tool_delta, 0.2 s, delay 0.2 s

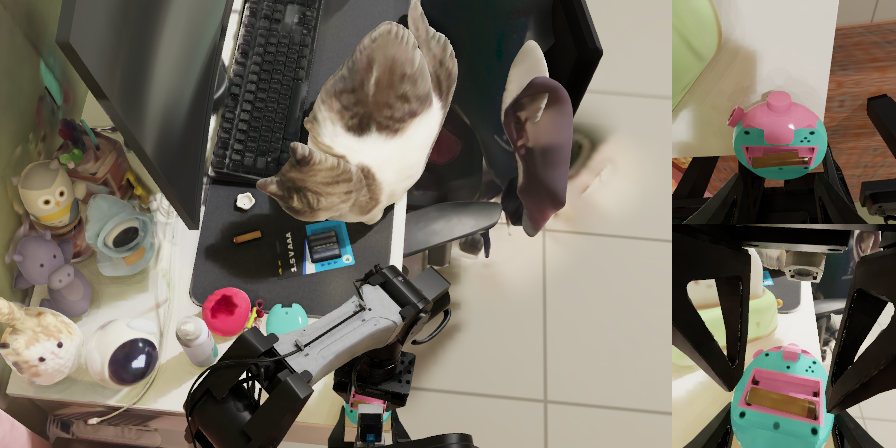R 47 1206 280, 1 30 95, 100 0 -1, 69. L 46 1171 294, -8 96 -28, 97 1 -22, 54. Camera 1219, 0 90 44, 100 0 0

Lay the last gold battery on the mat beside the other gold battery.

R500500500500500500494 L499501506503500499499
